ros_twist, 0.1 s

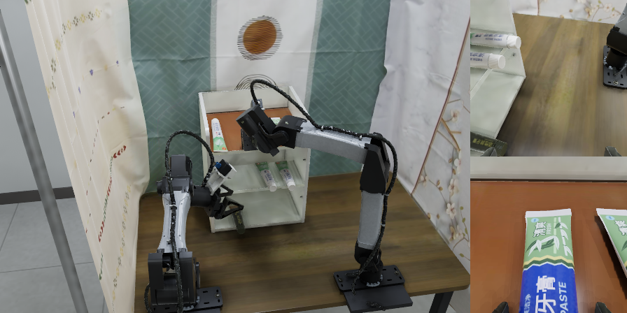R 327 18 340, 91 0 -42, 1 -100 1, 59. L 130 112 256, 23 -88 -41, -97 -26 0, 70. Camera -862 248 1061, 83 -12 -55, -15 -99 -1

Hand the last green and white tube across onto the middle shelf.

right_twist: {linear: {x: -0.098, y: -0.046, z: 0.042}, angular: {x: -0.18, y: 0.10, z: -0.14}}
right_gripper: {position: 0.060}
left_twist: {linear: {x: 0.000, y: 0.000, z: 0.000}, angular: {x: 0.00, y: 0.00, z: 0.00}}
left_gripper: {position: 0.070}
